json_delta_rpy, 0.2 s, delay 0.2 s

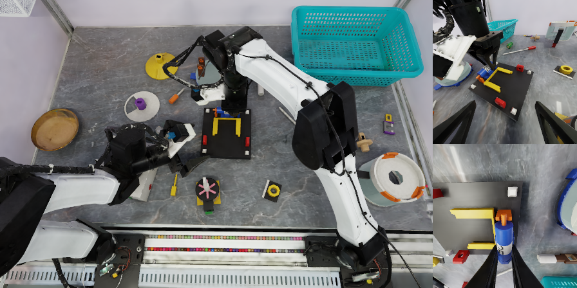R 377 -29 52, -3 -1 -100, 100 -6 -3, 20. L 265 73 75, 45 -82 -34, -89 -44 -11, 95. Camera 5 -2 693, 38 3 -92, 1 -100 -3

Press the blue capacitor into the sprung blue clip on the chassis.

{"right": {"position": {"x": 0.0, "y": -0.9, "z": -4.9}, "grip": 0.00}}
